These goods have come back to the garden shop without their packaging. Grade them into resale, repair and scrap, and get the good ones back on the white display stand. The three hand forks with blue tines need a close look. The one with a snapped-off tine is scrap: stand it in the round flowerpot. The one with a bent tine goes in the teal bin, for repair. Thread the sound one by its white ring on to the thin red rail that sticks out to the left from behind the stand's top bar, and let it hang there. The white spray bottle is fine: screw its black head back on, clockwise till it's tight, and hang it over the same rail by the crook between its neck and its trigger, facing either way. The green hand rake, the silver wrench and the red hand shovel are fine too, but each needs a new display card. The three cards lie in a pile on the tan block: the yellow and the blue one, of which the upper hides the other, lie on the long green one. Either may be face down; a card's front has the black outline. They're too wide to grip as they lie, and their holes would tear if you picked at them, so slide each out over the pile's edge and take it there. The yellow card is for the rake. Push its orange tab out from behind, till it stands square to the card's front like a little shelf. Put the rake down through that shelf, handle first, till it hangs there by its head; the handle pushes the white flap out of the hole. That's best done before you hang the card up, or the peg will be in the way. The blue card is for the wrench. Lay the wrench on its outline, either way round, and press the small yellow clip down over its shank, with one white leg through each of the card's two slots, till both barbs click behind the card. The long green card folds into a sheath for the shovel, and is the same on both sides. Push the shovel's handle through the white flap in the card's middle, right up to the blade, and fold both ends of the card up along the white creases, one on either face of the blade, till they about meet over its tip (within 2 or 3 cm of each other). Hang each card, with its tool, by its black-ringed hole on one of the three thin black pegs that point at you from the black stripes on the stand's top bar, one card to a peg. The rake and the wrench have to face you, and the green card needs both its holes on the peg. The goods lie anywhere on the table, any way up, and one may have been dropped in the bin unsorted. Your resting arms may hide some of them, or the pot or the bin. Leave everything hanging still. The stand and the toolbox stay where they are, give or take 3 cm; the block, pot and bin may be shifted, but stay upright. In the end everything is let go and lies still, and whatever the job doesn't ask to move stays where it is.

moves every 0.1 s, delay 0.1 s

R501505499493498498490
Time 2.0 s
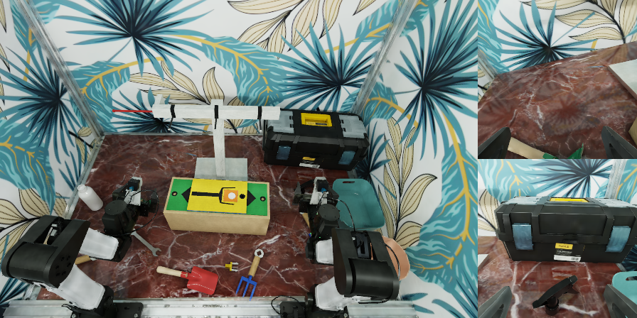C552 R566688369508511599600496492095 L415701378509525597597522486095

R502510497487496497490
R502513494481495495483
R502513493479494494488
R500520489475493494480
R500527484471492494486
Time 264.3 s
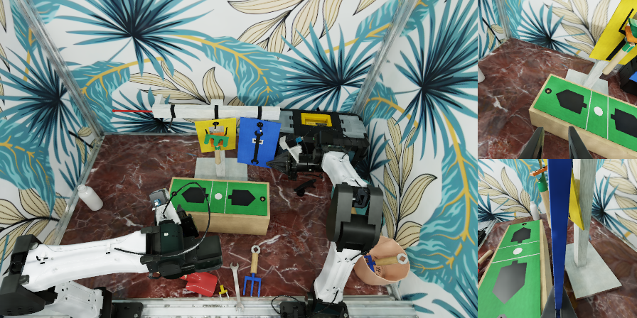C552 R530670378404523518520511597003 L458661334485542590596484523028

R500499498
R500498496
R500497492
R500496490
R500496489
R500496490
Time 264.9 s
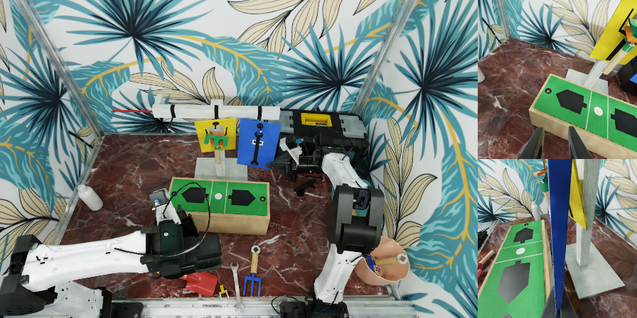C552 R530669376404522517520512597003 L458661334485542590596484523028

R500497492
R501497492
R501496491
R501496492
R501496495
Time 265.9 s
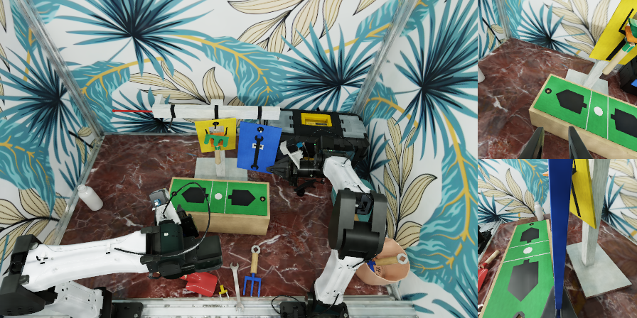C552 R530669372404522517520512597003 L458661334485542590596484523028

R500498500
hold
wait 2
R502498501
R503497501
R503497501
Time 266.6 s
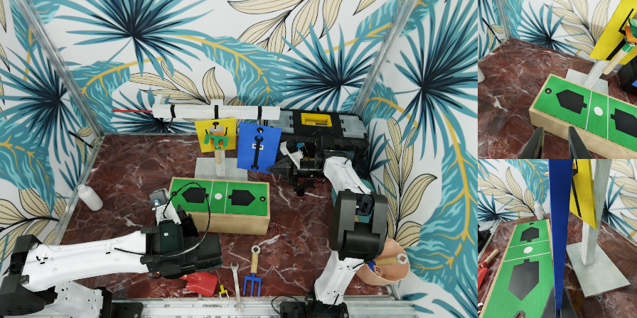C552 R530669372404523517520511597003 L458661334485542590596484523028

R502497501
R502496502502499500497
R502496503504499500497
R501496503506499500497
R501499503506499500497
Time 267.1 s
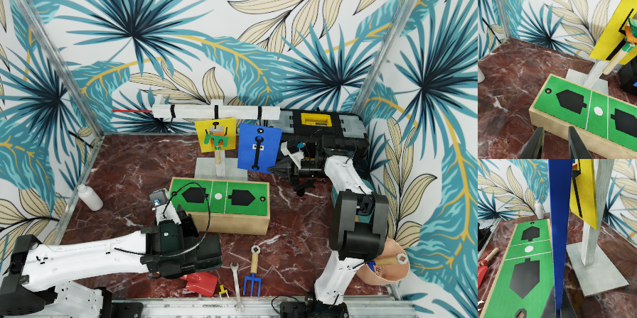C552 R530668371404523517519508598003 L458661334485542590596484523028

R501500502506499500497
R501500502507498500497
R501500502507498500497
R501500502507498500497
R501500503504499500497
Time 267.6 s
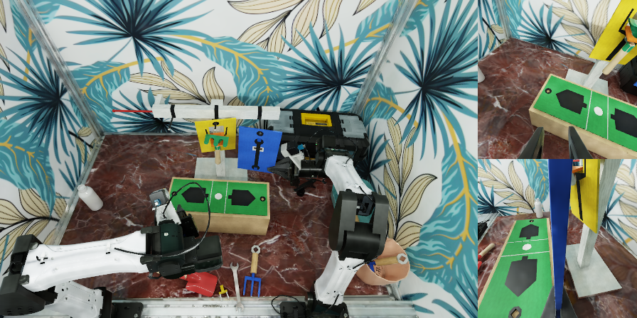C552 R530668371404523517517500598003 L458661334485542590596484523028

R501500503
R501500504
R501500504
R501500504
R501501503
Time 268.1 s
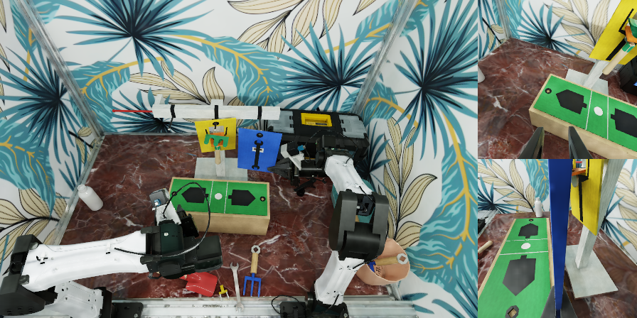C552 R531667371404523517517496599003 L458661334485542590596484523028

R500503502
R500503501
R500503501
hold
hold
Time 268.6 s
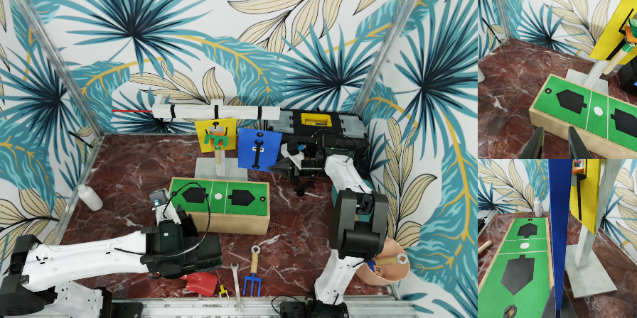C552 R531668372404523517517497599003 L458661334485542590596484523028

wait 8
R499498490 L507508495496501500500
R499497481 L513515489493502500500
R495497469498500501497 L524529480486503499500
R491494460497500502497 L533540473481504499500
R482493456494499502497 L540550467476504498500
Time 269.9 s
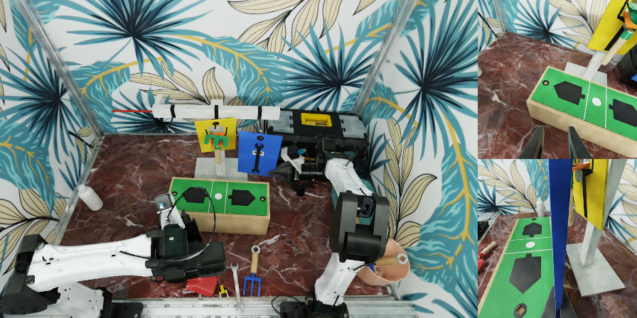C552 R530669367404523517517501598003 L462666331488547587597486521028

R475495456491498503497 L544555462473504497500
R463499461487496502497 L547558459471504496500
R454502466484494502497 L549559458470504495500
R448502474483493500497 L550560457469504495500
R447503480482494499497 L552560456469505495500
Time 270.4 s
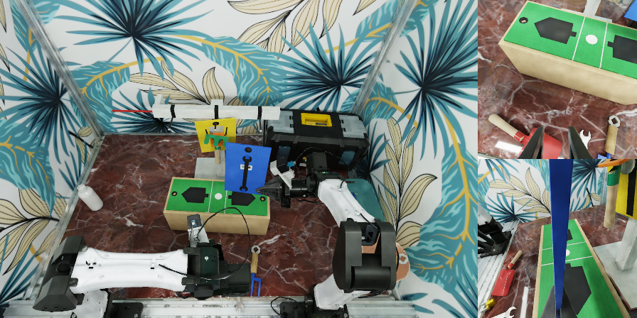C552 R519669351403521507511519597003 L478687316493572569598492518028

R445502482483495497497 L552559455469506495500
R443502480483496495497 L552558454469506495500
R439502475481498494497 L548551458472506495500
R436503470479500494497 L543545462475505496500
R438506472475505493497 L534533469480505496500
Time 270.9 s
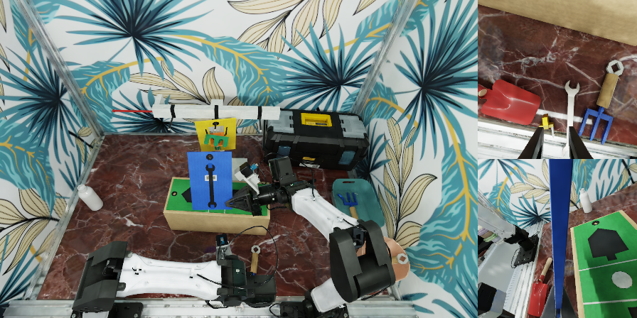C552 R495670340404524486499547588003 L495708301499591542599494516028

R441506479473509494497 L526524476484504497500
R447504492473513495497 L517514483489503498500
R452506501473515496497 L512509489493502498500
R463506507478515497497 L508507492495501499500
R472502508485513499497 L506506494497501500500
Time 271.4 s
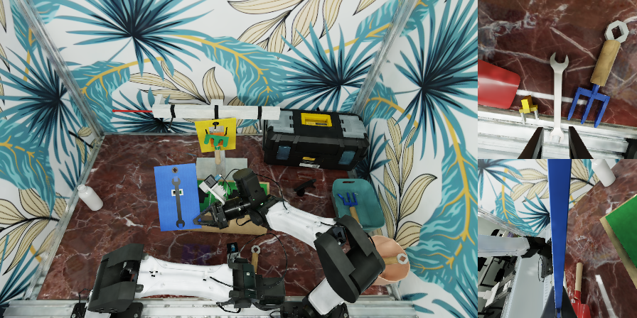C552 R473674330406526479507577564003 L501714294502596529599493514028

R483496509494511501497 L505506495497501500500
R490494508500508502497 L505506495
R494495507503506502497 L504505496
R495496505505504502497 L503503497
R495497504506504502497 L502501498
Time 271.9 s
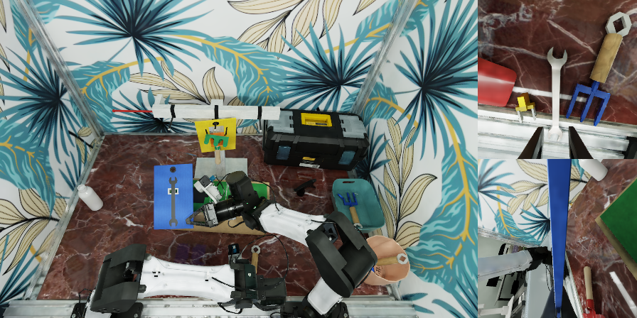C552 R469675331405526482514585551003 L502715293503596527599494513028

R495497504506503503497
R496497503506503502497
R498498502504502502497
R499499501503501501497
hold
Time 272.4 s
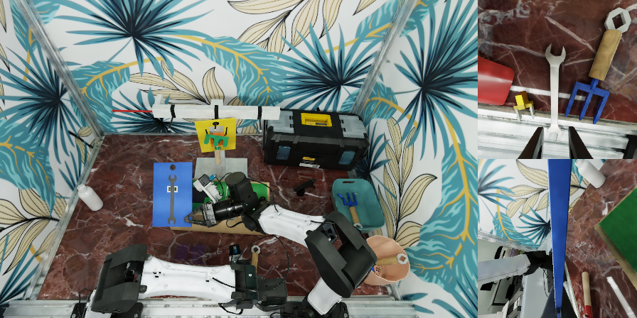C552 R468674332404525486514583554003 L503716292503596526599493513028

hold
hold
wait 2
L499511503
L498520506500501500500
L497521506
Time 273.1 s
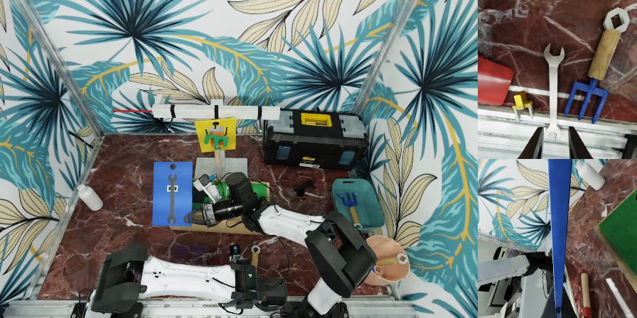C552 R467674332404525487514582555003 L503716292504596526599492513028

L495524506
L497522507500501501500
L496521508
L496520508
L495517508
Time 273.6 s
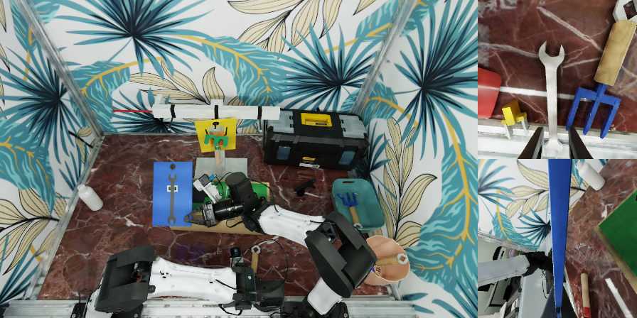C552 R467674332404525487514582556003 L503723293504596526599493510028

L495515507
L495514507
L495514506
L494514506
L493513506
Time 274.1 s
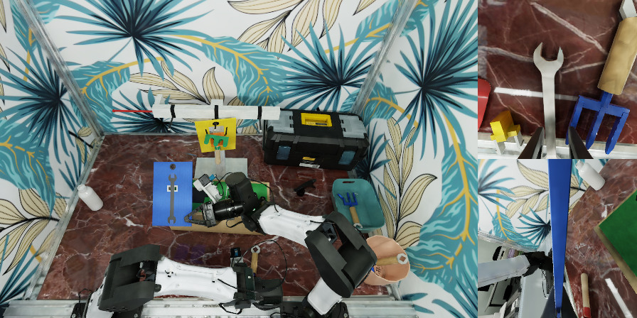C552 R467674332404525487514582556003 L503727294505596526599492510028

L493510505
L494508505
L493508505
L492508505
L492508505
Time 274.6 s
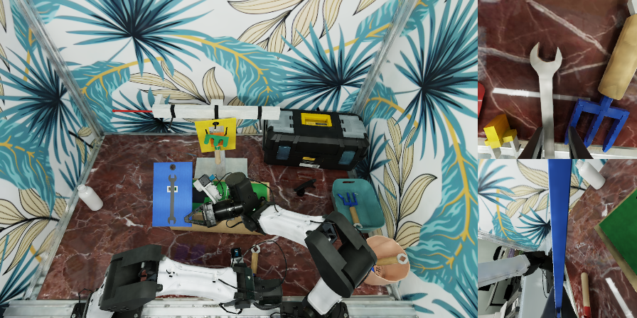C552 R468674332404525486514582555003 L504728294506596526599491509028

L492508505
L492508505
L492508504
L492508504
L492508504
L492507504
L492508504
L492508505
L492508505500499503472
L492508504500499503472
L491508503500499503489
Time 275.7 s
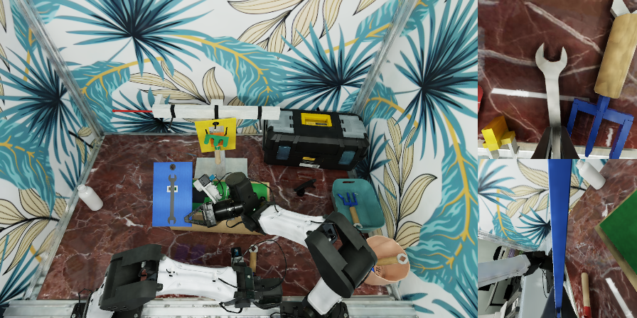C552 R468674332404525486514582556003 L504728295506596527599491510005

L492508501500500503500
L492507501500500503500
L492507501500500503500
L492508501500500503500
L492508501500499503500
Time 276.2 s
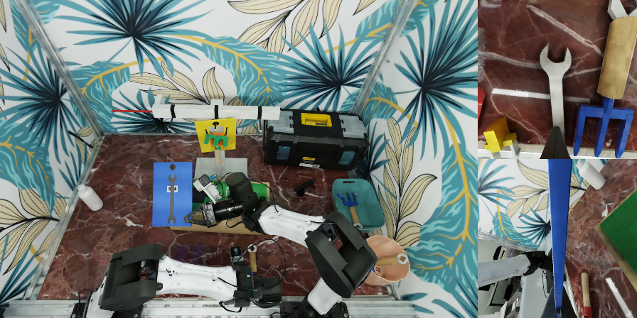C552 R468674332404525486514582556003 L504728296506596527599491510000

L492507501500499503500
L492507501500499503500
L492507501500500503500
L492507501500500503500
L492508501500499503500
L492508501500500503500
L492507501500499503500
L492507501500499503500
L492507501500500503500
L492508501500499503500
L492508501500499503500
L492507501500499503528
L492507501500500503528
L491508500499500504519
L493504500499500503500
L495502499
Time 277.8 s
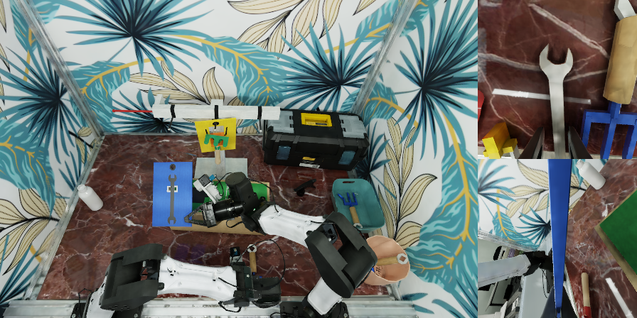C552 R468674332404525486514582556003 L503730296506596527599491510027

L495502499
L495492497
L495481494
L496468491
L500456488
L505453488
L504455488500499497500
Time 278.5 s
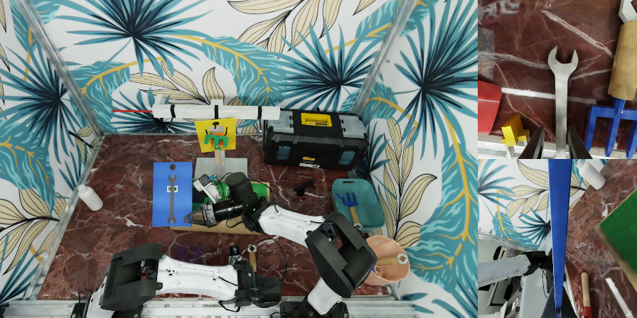C552 R468674332404525486514582556003 L501726295501596526599497510027

L501464491500499497500
L501471493500499496500
L502475495500499496500
L505476495500499495500
L506476495500499494500
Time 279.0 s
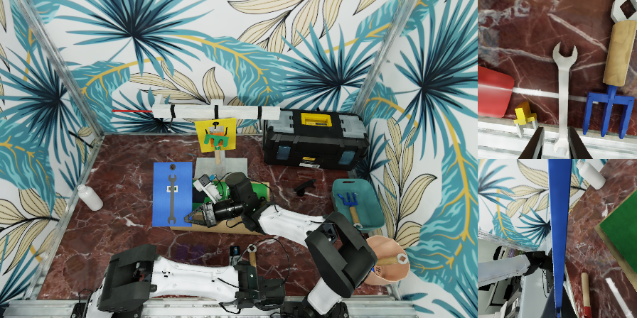C552 R468674332404525486514582556003 L500722294498596526600499510027

L507477495500499494500
L507479496500500494500
L505486497500500496500
L501496499
hold
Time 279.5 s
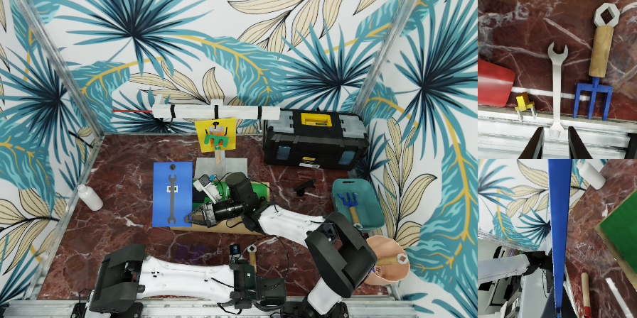C552 R468674332404525486514582556003 L502715292504596526599493510027

L499503500
L499503500
L499503500
L499503500
L499503500
L500503500
L499503500
L499503500
L499503500
L499513504
L500522507
L501521507
L503522509500502500500
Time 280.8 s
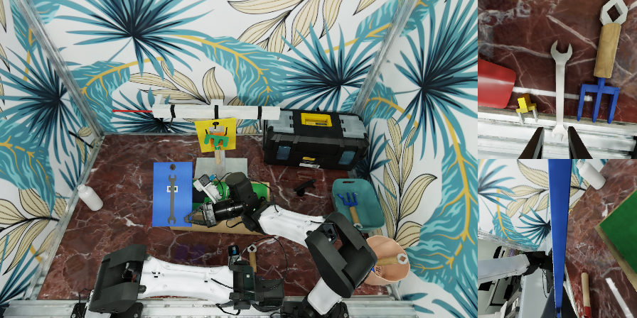C552 R468674332404525486514582556003 L501718292503596526599494510027

L504522510
L503523511
L503521510
L503518508
L503516508
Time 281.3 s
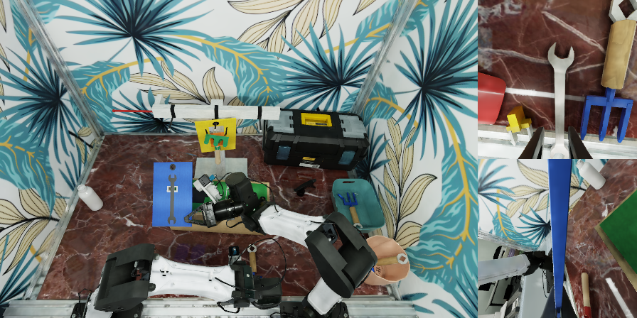C552 R468674332404525486514582556003 L501724294503596526599494509027

L503515507
L502515507
L501515507
L500514506
L500512506
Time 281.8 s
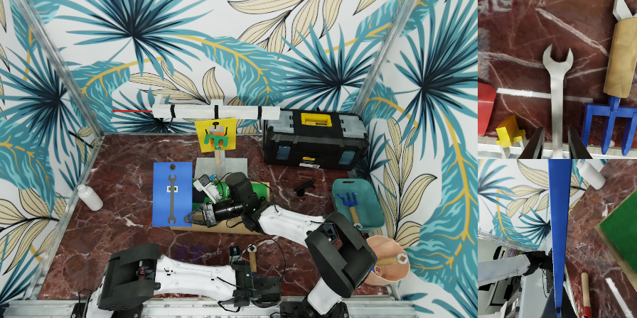C552 R468674332404525486514582556003 L502727295504596526599493509027

L500509505
L501508505
L500507504
L500507504
L499507504
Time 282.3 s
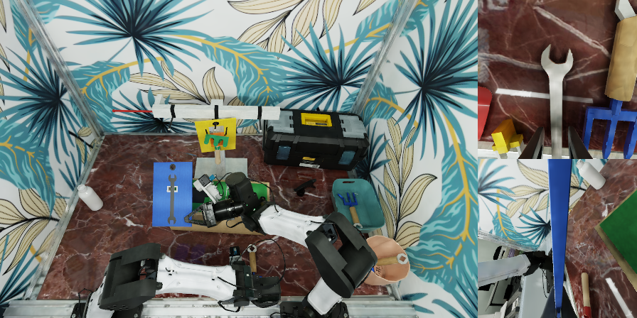C552 R468674332404525486514582556003 L502728296504596526599493509027

L499506504
L500503503
L500502501
L500502501
L500502501
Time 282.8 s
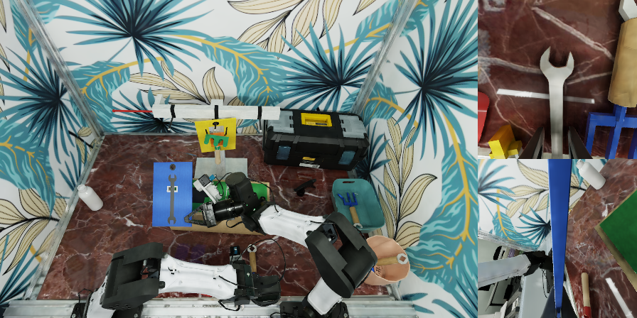C552 R468674332404525486514582556003 L502730296504596526599494508027

L500502501
L500502501
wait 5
L500501501501500500473
L500501501501500500473
L501501501500500499488
L500501500500500500488
L500501500500500500488
hold
hold
hold
hold
L500487500501500500490
L499473499
L494456500505500500490
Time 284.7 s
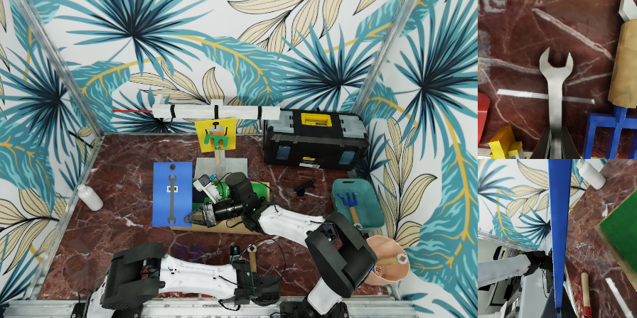C552 R468674332404525486514582556003 L502730297503596526599494508012

L489439501508501501490
L479419502514502501490
L470403502518503500490
L458398500519504500490
L448401501517505501490
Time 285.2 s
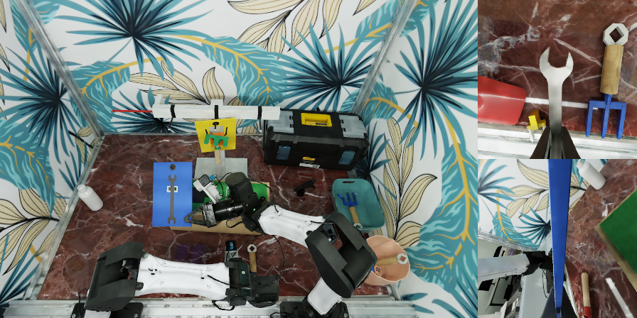C552 R468674332404525486514582556003 L496713298501594535600496506012

L439413505512504503490
L433424508507504505490
L428436514501505506490
L425445518496506507490
L426450531494507505490
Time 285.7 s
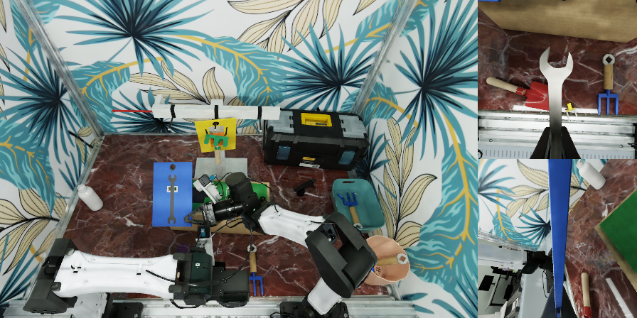C552 R468674332404525486514582556003 L479687301504590542600495501012

L431453537492509503490
R498501496492504499497 L441459541493512502490
R496501493485508498497 L450463542494515501490
R491500489482511499497 L464467541495520498490
R487497490482512501497 L473468541496523495490
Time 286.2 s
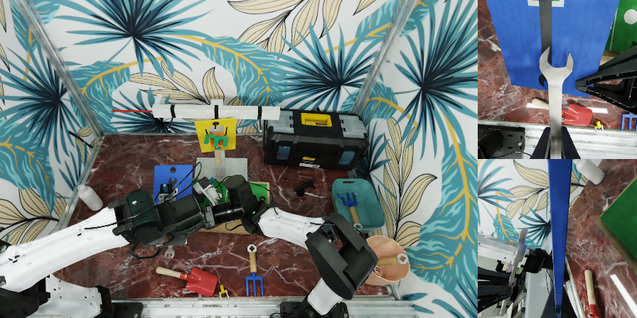C552 R467675330404526486516586548003 L455674321501594535600498502012

R485491491483513505497 L483472532498525492490
R485487493482513508497 L492475525500524490490
R487482492479512511497 L501488513501521491490
R488477491475511514497 L507496507503517492490
R490478493478509513497 L510504501504512493490
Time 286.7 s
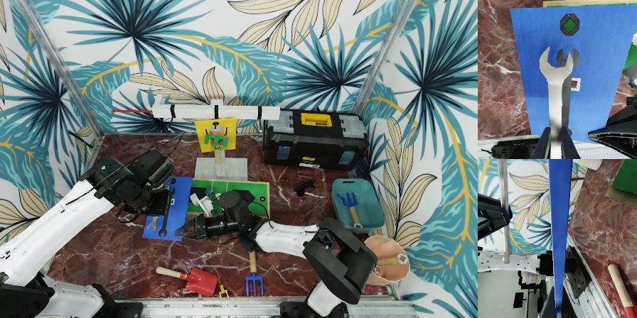C552 R462676322402520491517596524003 L445671335509596527599494486012

R492481496482507512497 L508508499504508494490
R494486502489506508497 L506498499505505494490
R496490505494504506497 L505488499506503493490
R496491505499503505497 L504483498506502494490
R497494505501502504497 L503483497505502494490
